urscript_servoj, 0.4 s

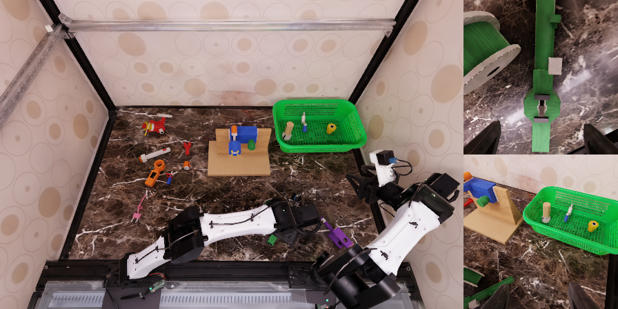R joints -47 68 65 -67 -61 -66, 253 -394 262, 80 40 -45, 43 -90 -2, 53. L joints -77 135 120 -65 -8 -42, 144 -178 64, 19 -14 -97, -56 -83 1, 77. Camera -89 -15 912, 53 0 -85, 0 -100 0
servoj([-0.8249, 1.1814, 1.1280, -1.1644, -1.0682, -1.1565]) # right
rq_move(105) # right
servoj([-1.3449, 2.3513, 2.0899, -1.1352, -0.1465, -0.7275]) # left
rq_move(37) # left

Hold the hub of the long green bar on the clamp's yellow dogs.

rq_move(103) # right
servoj([-1.3386, 2.3735, 2.0257, -1.0381, -0.1467, -0.7107]) # left
rq_move(40) # left
